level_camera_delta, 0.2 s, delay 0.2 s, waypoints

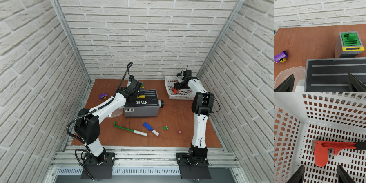R 402 775 727, -9 86 50, 98 0 18, 56. L -47 629 557, -11 60 79, 99 12 4, 89. Camera 865, 1 76 65, 100 -2 0

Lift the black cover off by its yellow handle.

R499503500499500501501 L554501482511490494501
